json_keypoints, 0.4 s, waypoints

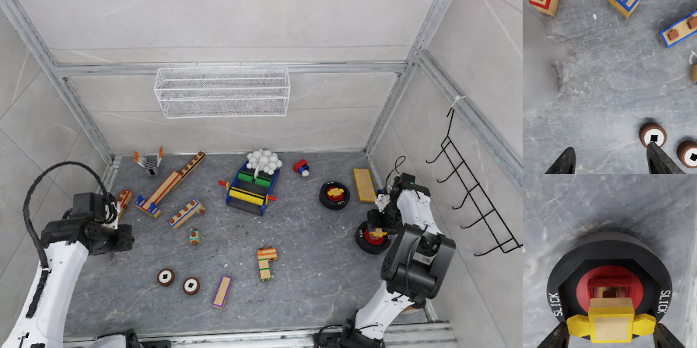R 320 -468 78, 3 -3 -100, -15 -99 3, 63. L 265 342 177, 33 5 -94, 15 -99 0, 55. Camera -67 -30 912, 61 -4 -79, -5 -100 2
{"right": {"points": [315.6, -464.0, 197.8, 325.9, -426.8, 76.9, 313.6, -508.5, 78.9]}, "left": {"points": [225.4, 336.0, 290.2, 270.9, 305.0, 177.2, 259.5, 378.8, 177.1]}}

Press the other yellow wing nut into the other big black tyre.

{"right": {"points": [317.7, -465.7, 191.2, 322.9, -447.0, 71.0, 316.3, -488.5, 71.6]}, "left": {"points": [225.5, 335.8, 290.5, 271.2, 304.2, 177.5, 259.7, 379.2, 177.4]}}
